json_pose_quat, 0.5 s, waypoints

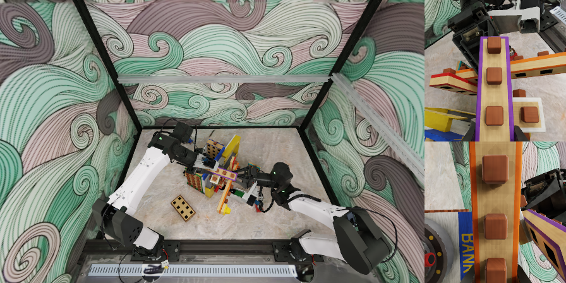R 237 -29 238, 15 99 0, 3 0 100, 31. L 240 61 287, -5 -77 -64, -87 35 -35, 31. Camera -116 52 876, 65 1 -76, 0 -100 -1
{"right": {"position": [0.237, -0.029, 0.238], "rotation": [0.043, 0.062, 0.706, 0.705], "gripper": 0.031}, "left": {"position": [0.240, 0.061, 0.287], "rotation": [0.234, 0.445, -0.787, 0.356], "gripper": 0.031}}

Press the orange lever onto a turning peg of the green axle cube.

{"right": {"rotation": [0.043, 0.061, 0.706, 0.705], "gripper": 0.000}, "left": {"position": [0.230, 0.050, 0.292], "rotation": [0.221, 0.445, -0.793, 0.352], "gripper": 0.000}}
